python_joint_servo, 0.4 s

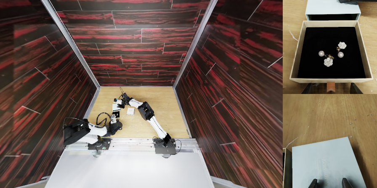R joints 44 146 114 -15 -35 -31, 383 198 49, 1 80 -60, 100 -1 0, 33. L joints -58 83 10 13 -51 -53, 219 198 20, 82 14 -55, 17 -99 0, 49. Camera -110 -93 893, 63 1 -78, 0 -100 -1
right.servo_j([0.769, 2.549, 1.998, -0.261, -0.610, -0.543])
right.gripper.move(0.033)
left.servo_j([-1.020, 1.451, 0.174, 0.225, -0.889, -0.929])
left.gripper.move(0.049)

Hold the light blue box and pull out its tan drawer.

right.servo_j([0.737, 2.446, 1.927, -0.293, -0.677, -0.575])
right.gripper.move(0.032)
left.servo_j([-1.064, 1.486, 0.221, 0.135, -0.920, -1.029])
left.gripper.move(0.094)
